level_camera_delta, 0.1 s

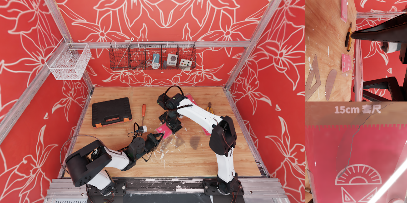R 90 755 423, -7 100 -3, 64 3 -77, 85. L 45 753 372, 74 17 65, 17 -98 7, 8. Camera 875, -1 77 64, 100 1 0

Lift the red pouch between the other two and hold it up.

R503500497499499498509 L500498500500500499492
